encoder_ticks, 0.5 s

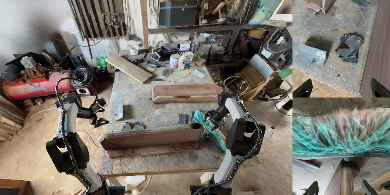R joints -15 114 97 -79 -10 50, 353 -346 110, -5 20 -98, -92 -40 -4, 65. L joints 22 103 95 -79 45 84, 362 298 215, 31 -64 -70, -90 -44 1, 92. Camera -83 42 872, 67 1 -75, 0 -100 -2
1875,3349,3156,1154,1929,2620,65,2298,3221,3134,1153,2559,3002,92

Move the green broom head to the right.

1874,3340,3150,1123,1938,2630,64,2298,3221,3134,1153,2559,3002,93
